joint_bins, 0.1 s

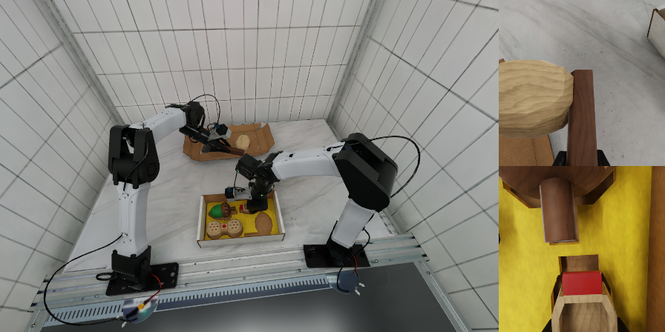R joints 54 96 57 -40 -8 -36, 197 -51 25, 1 23 -97, 100 -9 -1, 35. L joints -19 129 113 -62 54 91, 406 23 138, -14 -80 -58, -92 33 -23, 17. Camera -164 -1 675, 66 -7 -75, -11 -99 0

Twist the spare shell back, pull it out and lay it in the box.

128 128 128 128 128 128 73 128 128 128 128 128 128 6
